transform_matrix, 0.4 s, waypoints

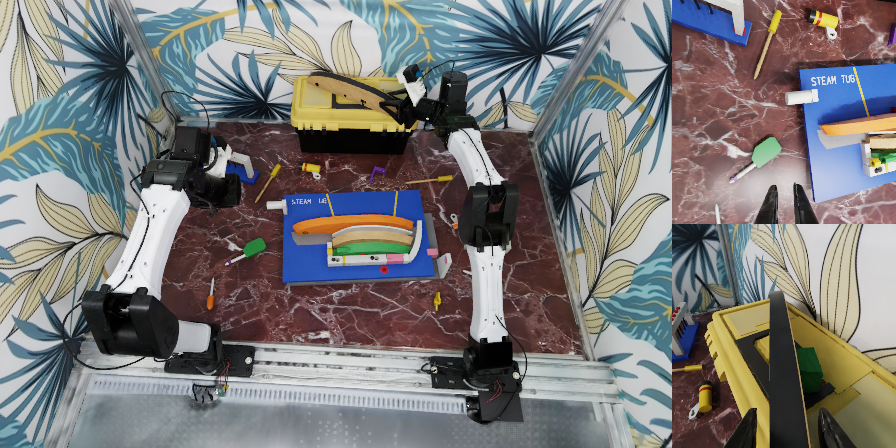R 637 -87 219, 49 84 -23, 86 -51 1, 38. L 313 259 221, 43 -22 -87, -3 -97 24, 10. Camera -179 10 979, 50 2 -87, 5 -100 1
right matrix: 0.109 0.863 0.494 0.637 0.198 -0.505 0.840 -0.087 0.974 0.006 -0.226 0.219; gripper: 0.038
left matrix: 0.901 -0.028 0.432 0.313 0.077 -0.971 -0.224 0.259 0.426 0.236 -0.873 0.221; gripper: 0.010

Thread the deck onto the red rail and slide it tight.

right matrix: 0.115 0.863 0.493 0.636 0.196 -0.506 0.840 -0.087 0.974 0.000 -0.227 0.217; gripper: 0.000
left matrix: 0.904 -0.026 0.427 0.313 0.077 -0.972 -0.224 0.259 0.421 0.235 -0.876 0.221
